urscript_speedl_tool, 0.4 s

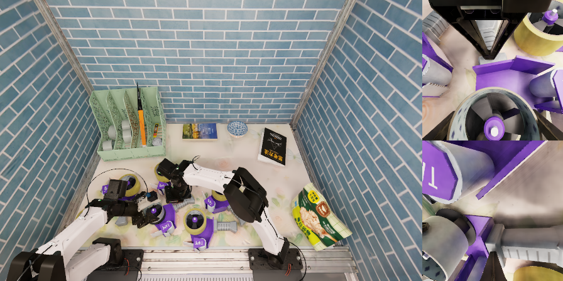R -152 826 331, -29 95 -14, 92 32 25, 0. L -229 821 297, 66 71 23, 35 -2 -94, 80. Camera 880, 1 77 64, 100 -1 0

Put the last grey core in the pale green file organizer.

speedl(in_tool([0.001, -0.002, -0.001, 0.01, 0.00, 0.00]), a=5) # right
rq_move(255) # right
speedl(in_tool([0.030, -0.003, -0.024, 0.00, 0.01, 0.01]), a=5) # left
rq_move(60) # left
